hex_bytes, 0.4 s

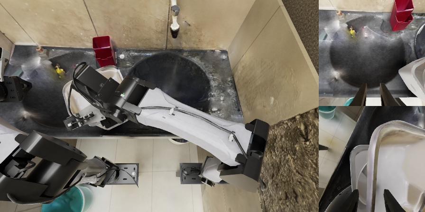R -171 478 194, -48 84 25, -41 -47 79, 39. L -414 436 256, 0 77 63, 100 -1 1, 21. Camera 701, 2 92 40, 100 -2 0

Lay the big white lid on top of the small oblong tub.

8077FE801800800800904800800800800800800C2A
